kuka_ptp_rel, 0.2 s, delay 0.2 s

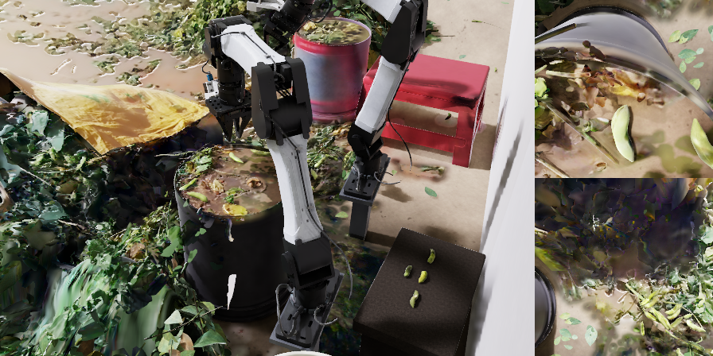R joints -12 76 96 -83 -5 -11, 273 -274 504, 47 0 -88, 0 -100 0, 94. L joints -43 115 117 -92 0 -6, 277 -27 383, 1 0 -100, -60 -80 0, 24. Camera -196 923 1048, 30 -74 -60, -93 -38 0

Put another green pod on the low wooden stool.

R: GRIP(94.6)
L: PTP_REL {A1 -0.03, A2 -0.31, A3 -2.10, A4 2.03, A5 -0.01, A6 0.00}
L: GRIP(24.3)
